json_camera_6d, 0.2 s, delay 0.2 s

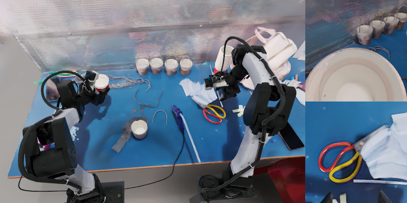R 308 -34 858, -23 54 81, -12 -84 53, 54. L -233 -69 858, 47 -49 73, 86 46 -24, 62. Camera 828, -1 -54 -84
{"right": {"position": [0.308, -0.034, 0.858], "rotation": [-0.967, -0.022, -0.255, -0.119, -0.842, 0.527], "gripper": 0.054}, "left": {"position": [-0.233, -0.069, 0.858], "rotation": [0.215, -0.740, -0.637, 0.855, 0.458, -0.244], "gripper": 0.062}}

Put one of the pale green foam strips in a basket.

{"right": {"position": [0.372, 0.007, 0.890], "rotation": [-0.987, 0.161, -0.012, -0.141, -0.819, 0.556], "gripper": 0.045}, "left": {"position": [-0.310, -0.063, 0.887], "rotation": [0.080, -0.808, -0.583, 0.975, 0.185, -0.123], "gripper": 0.060}}
